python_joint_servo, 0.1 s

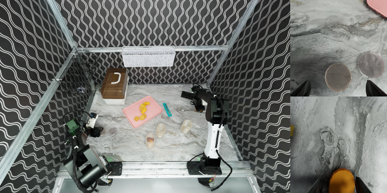R joints -1 132 99 -55 26 84, 438 -410 17, 1 -43 -90, -100 -3 0, 46. L joints 46 68 33 -30 33 48, 248 396 95, 62 -17 -77, -27 -96 0, 76. Camera -120 53 893, 63 0 -78, -1 -100 -1
right.servo_j([-0.019, 2.301, 1.723, -0.955, 0.454, 1.469])
right.gripper.move(0.046)
left.servo_j([0.796, 1.179, 0.582, -0.526, 0.578, 0.846])
left.gripper.move(0.076)

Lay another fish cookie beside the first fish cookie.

right.servo_j([0.014, 2.226, 1.744, -1.039, 0.450, 1.440])
